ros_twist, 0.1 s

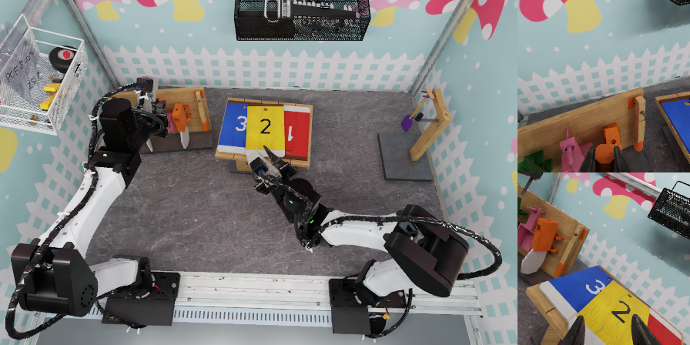R 296 -9 234, 87 50 1, 43 -77 47, 37. L 408 258 289, 94 -16 -29, -20 -97 -10, 14. Camera -139 -19 922, 48 2 -87, 4 -100 0

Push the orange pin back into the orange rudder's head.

right_twist: {linear: {x: 0.000, y: 0.000, z: 0.000}, angular: {x: 0.00, y: 0.00, z: 0.00}}
right_gripper: {position: 0.037}
left_twist: {linear: {x: 0.085, y: -0.034, z: -0.055}, angular: {x: -0.18, y: -0.20, z: 0.09}}
left_gripper: {position: 0.012}
